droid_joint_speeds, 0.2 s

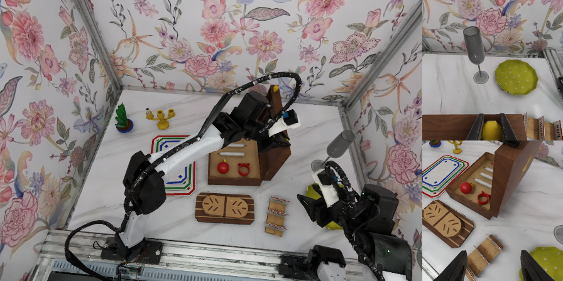R joints -7 30 49 -62 -32 -27, 170 -231 241, 67 46 -58, 57 -82 1, 56. L joints -46 116 110 -28 36 20, 318 -165 281, 6 -89 -45, -100 -7 0, 17. Camera -101 41 899, 54 4 -84, 9 -100 2

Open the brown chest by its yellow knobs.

[0.00, 0.00, 0.00, 0.00, 0.00, 0.00, 0.40, -0.05, 0.11, 0.13, 0.01, -0.04, -0.04, 0.86]
